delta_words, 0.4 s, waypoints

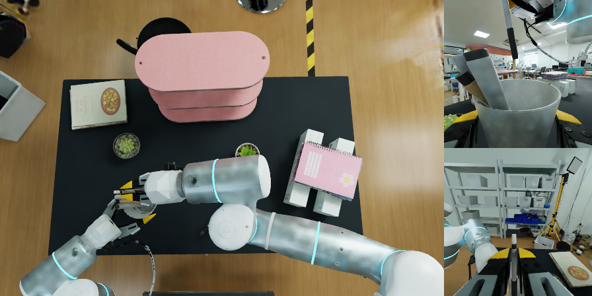R -268 844 34, -95 29 -8, -9 -1 100, 10. L -267 1039 13, 72 19 67, 68 0 -73, 109. Camera 1207, 0 98 18, 100 0 0

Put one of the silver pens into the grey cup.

R left 11 down 109 away 1 tipaway 0 close 10 L tipaway 0 close 40
